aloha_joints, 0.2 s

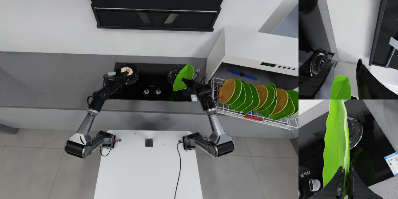R joints 17 64 -75 -15 63 50, 297 -254 224, 72 -3 -70, -36 -87 -33, 4. L joints -15 60 -61 -37 25 -56, 322 149 264, 84 -46 -28, 25 -12 96, 30. Camera -177 6 865, 48 0 -88, 1 -100 1
[-0.270, 1.053, -1.057, -0.649, 0.431, -0.969, 0.30, 0.297, 1.111, -1.314, -0.270, 1.092, 0.877, 0.04]

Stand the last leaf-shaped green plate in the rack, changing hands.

[-0.151, 1.015, -1.025, -0.677, 0.381, -0.947, 0.30, 0.194, 1.065, -1.365, -0.274, 1.177, 0.644, 0.00]
